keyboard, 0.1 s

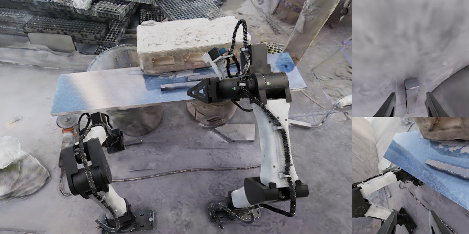R 43 485 389, -86 44 27, 51 64 58, 42. L -275 895 410, 21 94 27, -18 -23 96, 40. Camera 920, -2 85 53, 100 2 0

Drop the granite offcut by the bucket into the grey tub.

R> x1
